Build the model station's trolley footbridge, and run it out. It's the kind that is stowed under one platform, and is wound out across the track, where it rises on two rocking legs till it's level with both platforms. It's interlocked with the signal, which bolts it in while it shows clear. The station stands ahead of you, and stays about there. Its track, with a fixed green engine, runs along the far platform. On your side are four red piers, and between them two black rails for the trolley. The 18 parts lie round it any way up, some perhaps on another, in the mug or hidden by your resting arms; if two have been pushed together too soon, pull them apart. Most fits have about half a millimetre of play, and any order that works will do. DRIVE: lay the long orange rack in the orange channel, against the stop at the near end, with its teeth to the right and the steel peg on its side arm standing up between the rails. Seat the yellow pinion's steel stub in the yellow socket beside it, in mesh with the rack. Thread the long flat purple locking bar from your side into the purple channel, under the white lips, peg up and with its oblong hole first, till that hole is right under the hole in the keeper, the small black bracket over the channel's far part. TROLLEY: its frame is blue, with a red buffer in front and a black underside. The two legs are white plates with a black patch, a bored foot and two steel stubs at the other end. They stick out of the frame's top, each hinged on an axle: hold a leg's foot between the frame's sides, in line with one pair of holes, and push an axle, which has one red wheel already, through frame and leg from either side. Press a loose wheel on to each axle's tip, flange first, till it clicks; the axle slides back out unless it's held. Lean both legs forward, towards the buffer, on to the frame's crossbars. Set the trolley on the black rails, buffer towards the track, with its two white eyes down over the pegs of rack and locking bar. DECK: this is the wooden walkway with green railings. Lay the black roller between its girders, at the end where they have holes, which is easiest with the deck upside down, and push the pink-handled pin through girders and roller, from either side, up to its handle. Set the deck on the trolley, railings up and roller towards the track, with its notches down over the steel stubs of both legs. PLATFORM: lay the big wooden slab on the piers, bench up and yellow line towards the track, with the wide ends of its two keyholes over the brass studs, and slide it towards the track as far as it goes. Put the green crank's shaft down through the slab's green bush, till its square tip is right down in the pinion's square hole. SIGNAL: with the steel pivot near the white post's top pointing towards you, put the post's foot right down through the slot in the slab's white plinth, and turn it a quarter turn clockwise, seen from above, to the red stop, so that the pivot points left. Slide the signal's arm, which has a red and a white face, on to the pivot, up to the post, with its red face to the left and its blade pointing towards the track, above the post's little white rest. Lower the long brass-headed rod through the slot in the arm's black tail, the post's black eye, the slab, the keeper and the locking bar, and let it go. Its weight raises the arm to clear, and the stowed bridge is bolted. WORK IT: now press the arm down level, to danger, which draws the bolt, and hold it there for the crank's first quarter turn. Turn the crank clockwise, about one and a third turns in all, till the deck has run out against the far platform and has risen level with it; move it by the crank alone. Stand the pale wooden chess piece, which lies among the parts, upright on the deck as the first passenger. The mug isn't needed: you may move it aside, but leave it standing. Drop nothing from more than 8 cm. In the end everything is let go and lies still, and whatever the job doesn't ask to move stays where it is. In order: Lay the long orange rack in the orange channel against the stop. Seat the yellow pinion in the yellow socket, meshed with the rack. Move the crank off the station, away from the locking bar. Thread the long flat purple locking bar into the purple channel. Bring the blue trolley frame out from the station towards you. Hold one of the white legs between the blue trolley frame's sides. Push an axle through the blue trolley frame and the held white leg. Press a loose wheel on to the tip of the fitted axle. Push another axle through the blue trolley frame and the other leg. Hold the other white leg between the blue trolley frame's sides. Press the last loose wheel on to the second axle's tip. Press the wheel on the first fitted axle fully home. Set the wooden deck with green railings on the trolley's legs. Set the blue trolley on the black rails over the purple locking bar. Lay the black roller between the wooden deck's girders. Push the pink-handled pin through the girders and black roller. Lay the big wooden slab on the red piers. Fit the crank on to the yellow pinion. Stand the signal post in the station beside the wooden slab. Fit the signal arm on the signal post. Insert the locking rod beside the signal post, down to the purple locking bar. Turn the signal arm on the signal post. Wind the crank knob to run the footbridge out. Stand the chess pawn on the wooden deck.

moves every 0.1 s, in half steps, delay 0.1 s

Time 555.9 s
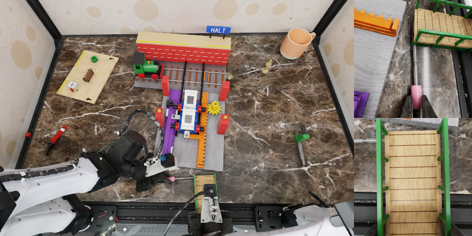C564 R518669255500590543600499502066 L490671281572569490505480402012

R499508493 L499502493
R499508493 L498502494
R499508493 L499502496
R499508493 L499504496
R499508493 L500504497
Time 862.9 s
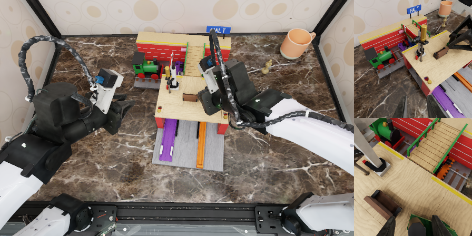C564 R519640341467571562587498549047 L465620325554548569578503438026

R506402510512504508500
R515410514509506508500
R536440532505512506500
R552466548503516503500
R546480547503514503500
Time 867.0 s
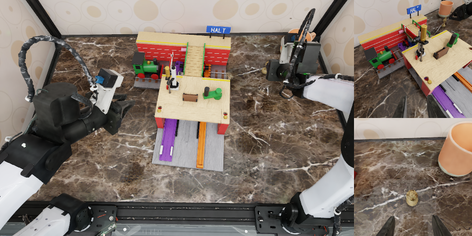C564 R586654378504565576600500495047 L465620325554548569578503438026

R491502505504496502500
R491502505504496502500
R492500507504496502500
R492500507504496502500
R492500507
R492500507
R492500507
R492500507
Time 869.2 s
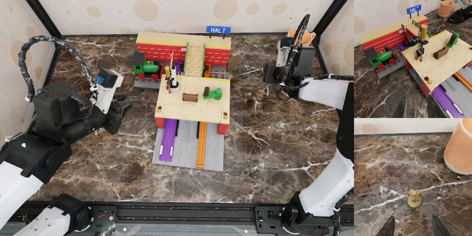C564 R585662380502566575600501497047 L465620325554548569578503438026

R501494541509500498500
R502490538509500498500
R503490534507500499500
R505492533507500499500
R502494530
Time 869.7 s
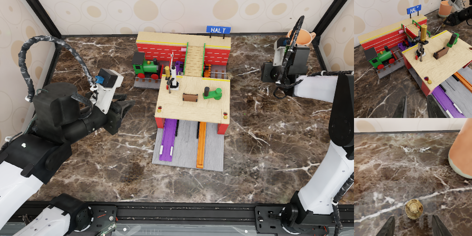C564 R585665384502565576600500497047 L465620325554548569578503438026

R500492527
R500490527
R501490528
R501488526
R501488520
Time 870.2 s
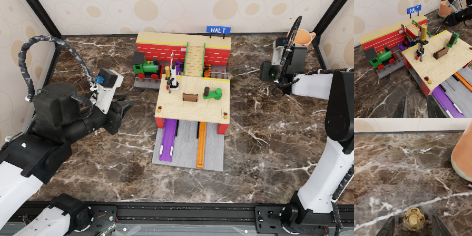C564 R586667387502565576600500497047 L465620325554548569578503438026

R500484516
R500484516
R500484516
R502484514
R502484514
R500484516
R499484514
R499484514
R500484516
R502484514
R502484514
R499484514
R499484514
R499484514
R502484514
R502484514
R502486511
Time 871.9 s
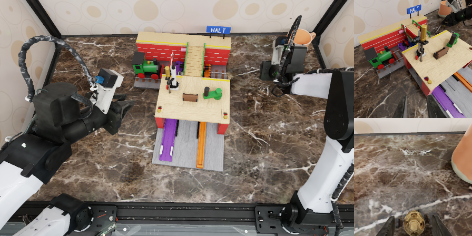C564 R586666388502564577600500497047 L465620325554548569578503438026

R499492508
R499492508
R499492508
R501492507
R502492509
R502492509
R501492507
R501488510502500499495
R501484513502500499495
R501484513502500499494
R501490507500500500494
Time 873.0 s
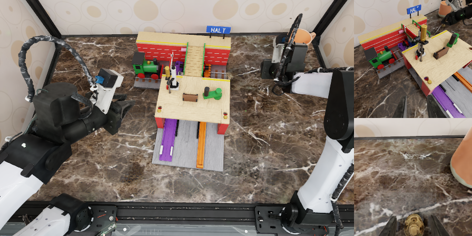C564 R586664389502563578600500497042 L465620325554548569578503438026

R501498502497500500494
hold
hold
hold
hold
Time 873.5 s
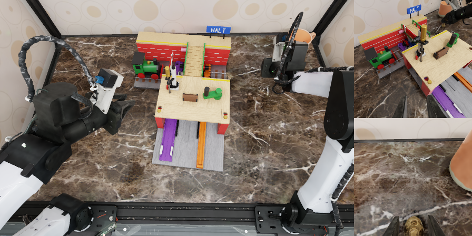C564 R586664389502563578600500497036 L465620325554548569578503438026

R500498500498500501495
R500498500498500501495
R500500500500500500491
R498500501500500500491
R498498501500500500491
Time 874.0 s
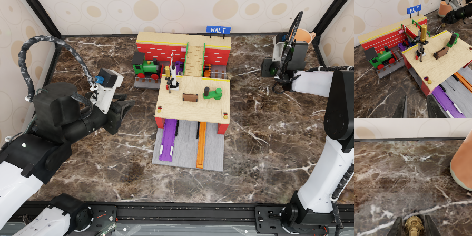C564 R586664389502564577600500497025 L465620325554548569578503438026

R501498502500500500491
R501498502500500500491
R501498502500502500495
R498498501500500500495
R500498500500500500495
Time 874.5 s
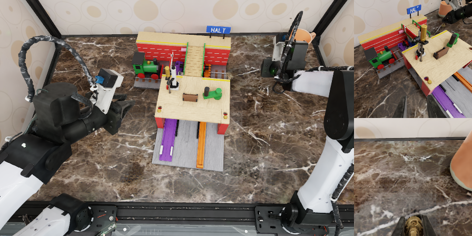C564 R586664389502564577600500497022 L465620325554548569578503438026

R501498502500502500506
hold
hold
hold
hold
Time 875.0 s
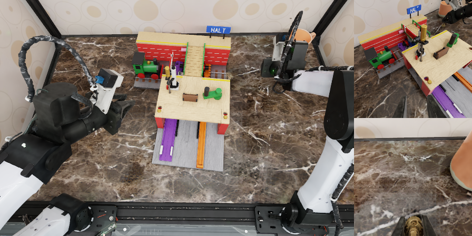C564 R586664389502564577600500497022 L465620325554548569578503438026

hold
R501488502
R501476502
R497450503501500502500
R490426504503498500500
R464402510503492500500
R436382518506488500500
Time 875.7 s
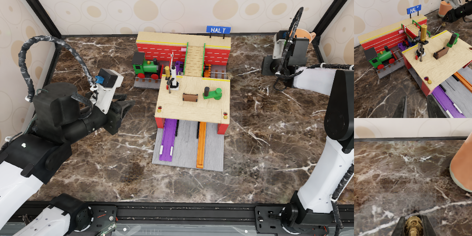C564 R585660390502566575600500498022 L465620325554548569578503438026

R404374520506480500500
R389382512503478500500
R387392498500478500500
R390396489497478500500
R394398478497480500500
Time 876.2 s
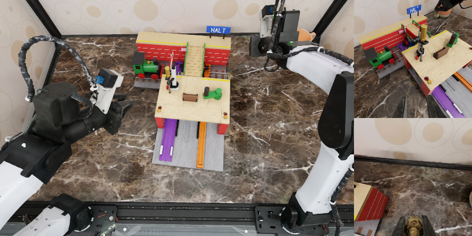C564 R563640396490564576599500513022 L465620325554548569578503438026

R393396474500480500500
R399420466500480500500
R408442464500482500500
R419458464498484501500
R421466467500484500500
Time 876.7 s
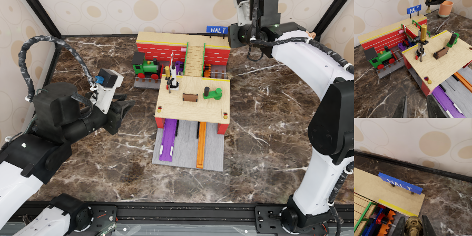C564 R542630393479565573596500528022 L465620325554548569578503438026

R420464469503484500500
R414468468504484502500
R439472476504488502500
R439474476504488502500
R439476476504488502500
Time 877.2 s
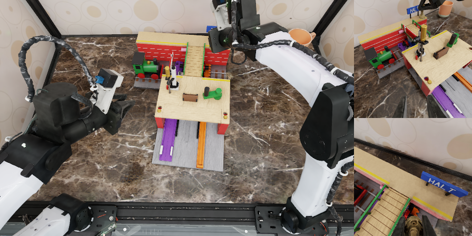C564 R526629387471566569592500539022 L465620325554548569578503438026

R431478472504488502500
R442480476504490502500
R450490479504492502500
R464498486503494503500
R470504489
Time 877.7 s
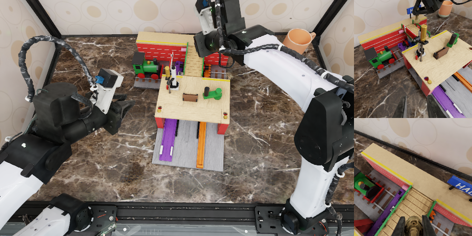C564 R515628383465565567589500546022 L465620325554548569578503438026

R479502494
R483512496
R492520499
R496528501
R496530498
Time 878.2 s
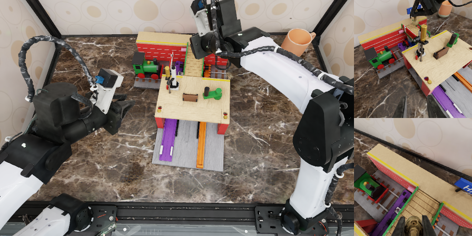C564 R513629382464564567588500547022 L465620325554548569578503438026

R494526500
R494526500
R493524501
R494522500
R494520500
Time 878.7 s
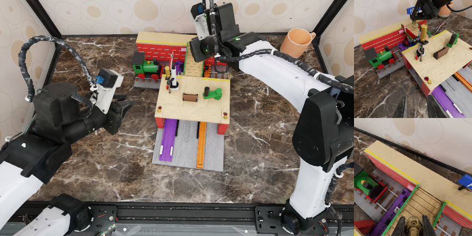C564 R512632382464564567588500547022 L465620325554548569578503438026

R496514498
R496512498
R496512498
R496512498
R496514498
R496514498
R497512497
R497514497
R497512497
R497512497
R497512497
R497512497
R496512498
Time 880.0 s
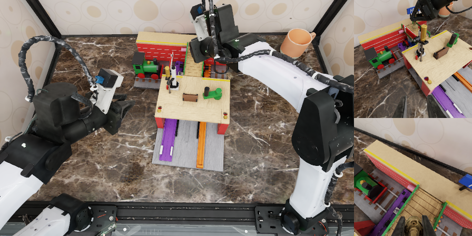C564 R512632382464564568588500547022 L465620325554548569578503438026

R497510497
R497504500
hold
hold
hold
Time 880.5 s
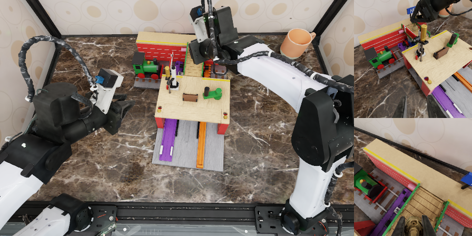C564 R512633382464564568588500547022 L465620325554548569578503438026

R500508500502500499500
R499514498503500500500
R500518497
R499516498506498500500
R498508501506498500500
R497500503507498502500
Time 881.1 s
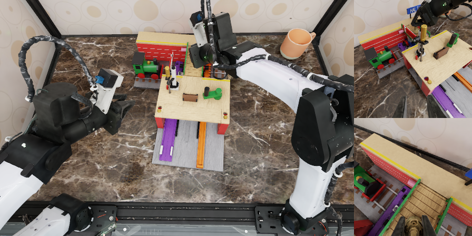C564 R512638381464564568589500546022 L465620325554548569578503438026

R498496504506498500500
R497500503
R498502501
R500506500
R500506500
